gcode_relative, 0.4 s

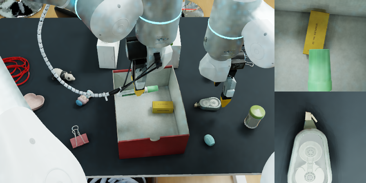R 711 -233 56, 0 0 -100, 99 10 0, 73. L 658 33 139, 2 1 -100, -98 -20 -2, 17. Camera 91 41 843, 62 -1 -78, 0 -100 1

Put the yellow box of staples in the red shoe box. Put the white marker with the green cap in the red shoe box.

T1 G91 G1 X-1.2 Y-3.3 Z-0.9 A-0.5 B0.1 C-0.1 S73.5
T2 G91 G1 X-5.8 Y-0.9 Z-88.8 A-0.3 B-0.3 C-0.3 S0.0
